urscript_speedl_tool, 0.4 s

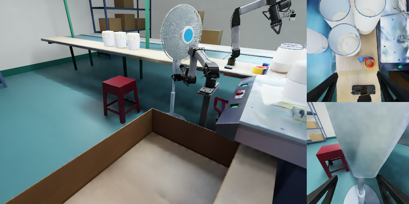R 228 522 1470, -53 13 84, 85 5 52, 91. L 968 111 1327, 38 88 -27, -57 0 -82, 92. Camera 421, 0 49 87, 100 -1 0

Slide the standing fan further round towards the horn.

speedl(in_tool([-0.022, -0.001, -0.067, 0.01, -0.18, 0.00]), a=5) # right
rq_move(0) # right
speedl(in_tool([0.000, 0.000, 0.000, 0.00, 0.00, 0.00]), a=5) # left
rq_move(0) # left
